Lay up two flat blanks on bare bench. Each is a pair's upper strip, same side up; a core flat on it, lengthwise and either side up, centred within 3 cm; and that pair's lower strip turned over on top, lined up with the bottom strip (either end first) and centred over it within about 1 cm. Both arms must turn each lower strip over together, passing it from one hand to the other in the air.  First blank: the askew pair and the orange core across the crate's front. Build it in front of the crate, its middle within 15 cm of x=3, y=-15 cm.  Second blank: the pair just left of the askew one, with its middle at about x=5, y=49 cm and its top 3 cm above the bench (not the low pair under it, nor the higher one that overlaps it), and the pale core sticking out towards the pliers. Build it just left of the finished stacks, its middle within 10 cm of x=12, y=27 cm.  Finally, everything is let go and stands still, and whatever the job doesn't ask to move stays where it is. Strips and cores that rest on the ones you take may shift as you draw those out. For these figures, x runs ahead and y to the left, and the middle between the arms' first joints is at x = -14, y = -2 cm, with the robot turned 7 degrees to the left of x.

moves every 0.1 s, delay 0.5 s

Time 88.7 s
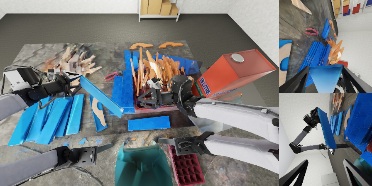C565 R502601283402516490516599507091 L423607317555547569535412532083

R493482501504495507500 L534473509515512486490
R495487499504496506500 L528472508515511488490
R496488499505496505500 L524473506514510490490
R496489499506496504500 L521476504513510492490
R496490498506496504500 L519479502512509493490
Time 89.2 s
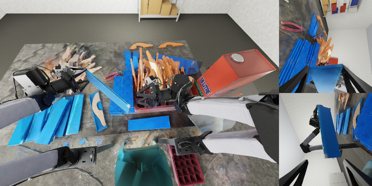C565 R500597286401505487505600496091 L435601321565528570520404519083

R496492499505497503500 L517482501511508495490
R498495499503498502500 L516484500510508495490
R499497500 L516485500509508495490
L517486500509508495490
L515487500509508496490
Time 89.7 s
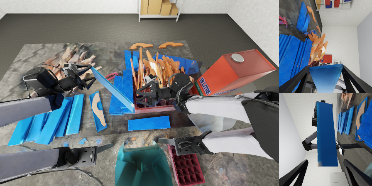C565 R499595286401502485502600496091 L442597323573515567509401512083

L512487499509507497490
L509488499509506498490
L508489499508506499490
L508490499508506499490
L508491499508506499490
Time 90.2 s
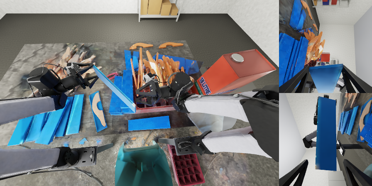C565 R498593286402500483500600500091 L446595324575510565504401510083

L507490499508505500490
L505487500509503500490
L502485501509501501490
L501487502508500501490
L500491502506500501490
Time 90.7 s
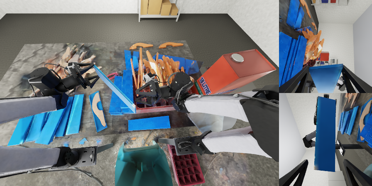C565 R498593286402500483500600500091 L447594324577508564502400509083

L499494502504500501490
L499496502
L499498503
L499499502
hold
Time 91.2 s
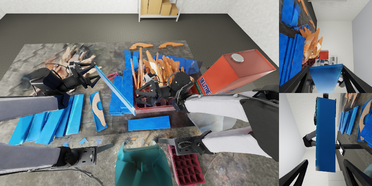C565 R498593286402500483500600500091 L449593323579504561502400505083

hold
hold
hold
hold
hold
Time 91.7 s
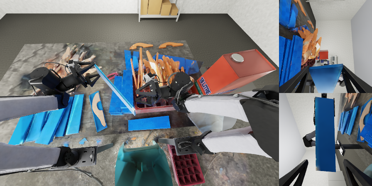C565 R498593286402500483500600500091 L449591323579503561502400502083

hold
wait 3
R494500496502500500500
R489500492504500500500
R483500487504499501500
R482499489505501501500
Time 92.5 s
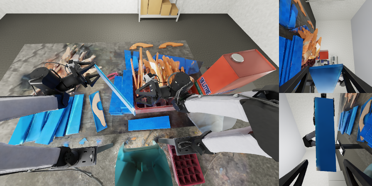C565 R498593286402500483500600499091 L449591323579503561503400501083

R485498494505502501500
R487497497505504502500
R489497499504504502500
R490498499504504502500
R492497499504503502500
R493496500504503502500
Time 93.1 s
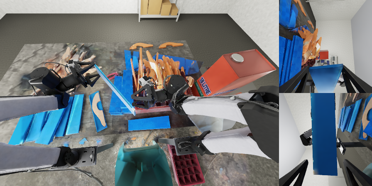C565 R493594280402501478501600500091 L449592323579503561503400502083

R493495499504503502500
R494495500504503502500
R495495501504503502500
R496495502504503502500
R497495502504503502500
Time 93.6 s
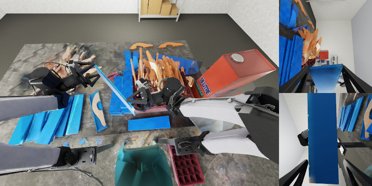C565 R489594278402501478501600500091 L449592323579503561503400502083

R498495503504503502500
R499495503504503502500
R499495503504502502500
R499495503504502502500
R499495502504502502500
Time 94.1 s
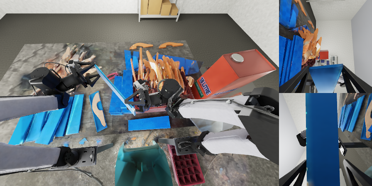C565 R487594276402502478502600501091 L449592323579503561503400502083

R500495502503501502500
R500495501503501502500
R500495500
R500495500
R500496499
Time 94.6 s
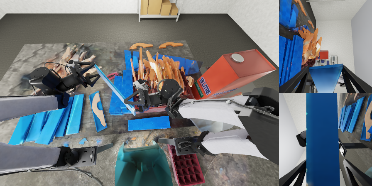C565 R487594276402502479502600501091 L449592323579503561503400502083

R501496499
R501497499
R501498499
hold
hold
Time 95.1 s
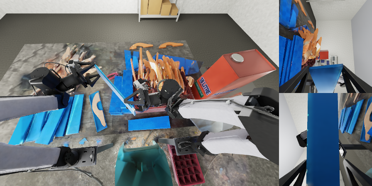C565 R487594277402502481501600503091 L449592323579503561503400502083

hold
R501499499499499500464
R501500499499499500464
R501500499499499500481
R501500499499500500483
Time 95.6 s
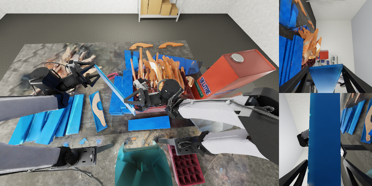C565 R487593277402501481500600505091 L449592323579503561503400502083

R500500499499500500483
R501500499499500500483
L500500500499500499514
L500500500499500499510
L500500500499500499509
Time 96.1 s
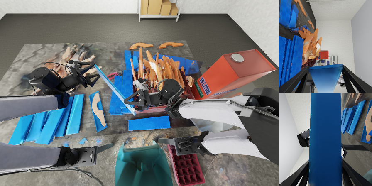C565 R487593277402501481500600505073 L449592323579503561503400502083

hold
hold
hold
R500502499 L496500497
R500502500 L492500495
R499502500 L484499488501499501500
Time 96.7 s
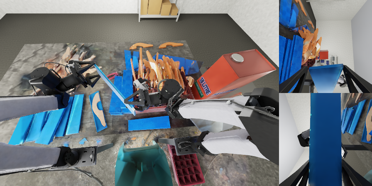C565 R487593277402500481500600504073 L449592323579503561502400503091

R498503500500500499490 L477498481501499502500
R492508499500502495490 L472496475502498506500
R486513498500504492490 L474494472503498510500
R477521498501507485490 L478493475503496515500
R471527501502510480490 L481498478501494518500
R467530505504512476490 L483503481498494521500
R467533507505513474490 L481504486498492523500
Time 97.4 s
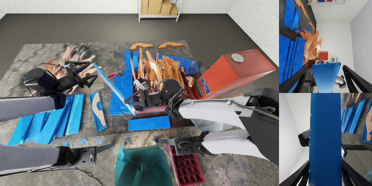C565 R487593277402500481499600504073 L444592323578503563502400503092

R470536508507513472490 L478502490497492524500
R472538508508513470490 L477503489496491525500
R475541509509512469490 L477503488495493526500
R477545508509511468490 L478503486495494527500
R480551508510510467490 L479502486494495527500
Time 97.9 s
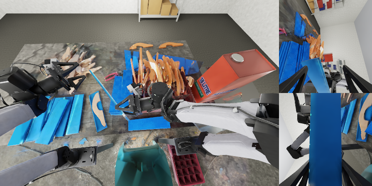C565 R477599272402516485516599505073 L434585316570513570521402497092

R483551507511508466490 L479502484494496527500
R484548506512507467490 L479500483493498528500
R486544506513506467490 L479499483492499528500
R488543505514505467490 L480497482492501528500
R489544505515504467490 L480499482491502527500
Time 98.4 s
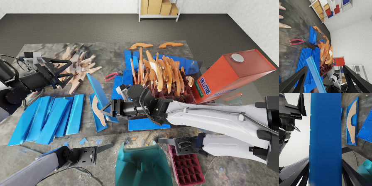C565 R465604271409542499542590513073 L425582315555533577549413502092

R491545504516504467490 L479502482489503526500
R494545504517503466490 L479505483488503526500
R496544504517502466490 L480506483486505525500
R498542505518502466490 L480505482486506525500
R500542505518501466490 L480503482486507524500
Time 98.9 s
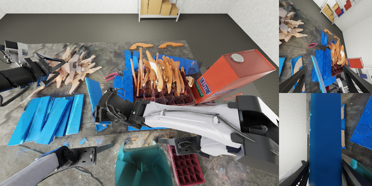C565 R454614270426566511567571522073 L417577313538552577574433508092

R502542505519501465490 L481503481485508524500
R504543505519500465490 L481502480484509523500
R506543504519500465490 L481502480484510523500
R511550505518500466490 L484503480484511521500
R514557505516500468490 L486503480484511519500
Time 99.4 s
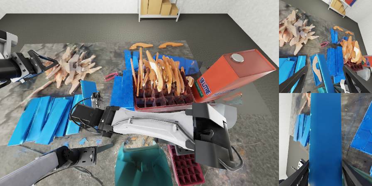C565 R443621269446580525583546532073 L409574311522568570591460511092

R521565505512500472490 L491505482487509514500
R524568505509500477490 L494506484489507510500
R524565505507500481490 L497507485491505506500
R518559505507500485490 L499505488493504504500
R515558504506500487490 L501504490494503502500
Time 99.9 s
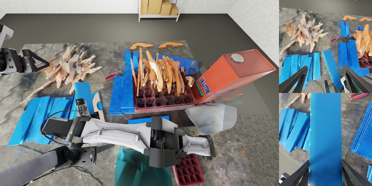C565 R433630268464584541590519539073 L401571308506580559599488506092

R513555503505500489490 L502503491495502501500
R512548503505500490490 L502503492496502501500
R510534504505500492490 L502503493496502500500
R510530504505500493490 L502503494497502500500
R510529504505500493490 L502502496
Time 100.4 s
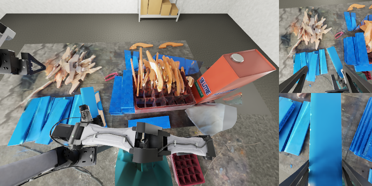C565 R434647268476586545592505540073 L398571306500585552600499501092

R511531503505500492490 L501501498
R514534503505500491490
R516535503505500490490
R515531503505500491490
R515530503505500491490
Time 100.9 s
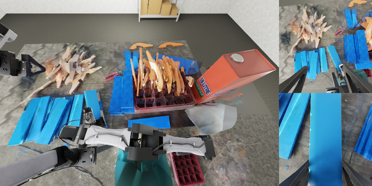C565 R434656268477586545592503540073 L398572304500587550600500499092

R516532503504500490490
R518533503504500489490
R518532502504500489490
R516526503504500490490
R515522503504500491490
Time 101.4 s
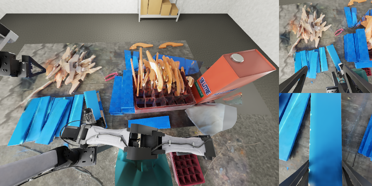C565 R433659268476586546591504540073 L398572303501587549600500498092

R515521503504500491490
R515521503504500491490
R514519502504500492490
R512513501503500493490
R508504501502500495490
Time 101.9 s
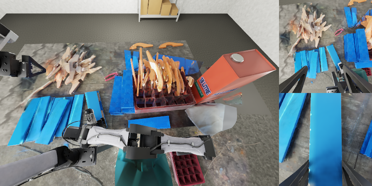C565 R434662268477586546592503540073 L398572303501587549600500498092

R507504501500500496490
R507504501500500497490
R505503501
R503501501
R503502501
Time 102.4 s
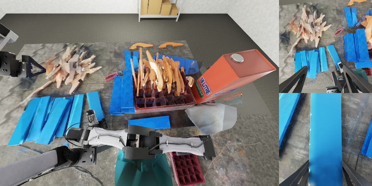C565 R435666268481585549591498540073 L398572303501587549600500498092

R502501501
hold
hold
R501500501500500500519
R501500500499500500519
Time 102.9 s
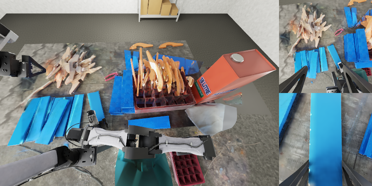C565 R436667268483585549591495541073 L398572303501587549600500498092

R500500499499500500516
R495498497498500502500
R493496497498500503500
R493496498498500503500
R493490499498500503500
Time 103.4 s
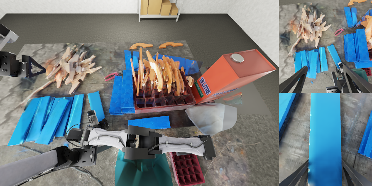C565 R438667269484585551591493540083 L398572303501587549600500498092

R493484500498500503500
R496469503
R498454506
R499438509
R499423511
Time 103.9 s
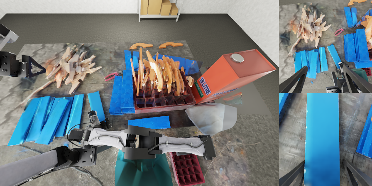C565 R439668268485585550591492541091 L398572303501587549600500498092

R498427510501500504500
R499437508501500503500
R501457505
R502472503
R503479504
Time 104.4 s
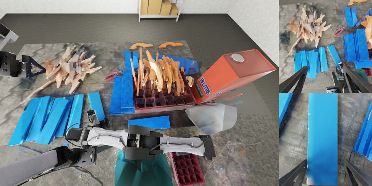C565 R439663268486586548591492541091 L398572303501587549600500498092

R501479504
R500479504
R499479504
R498480504
R497481503501500503500
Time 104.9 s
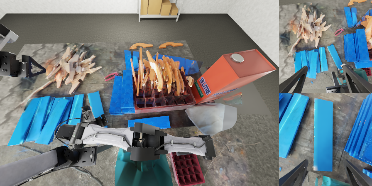C565 R438650270484586549591494541091 L398572303501587549600500498092

R497485502501500503500
R498493501
hold
R502508500
R502508500
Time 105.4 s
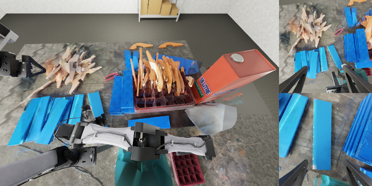C565 R439648271485586549591493541091 L398572303501587549600500498092

R503508500
R503509500
R503508500
R502506500
R501505500
R500504500
R498501500
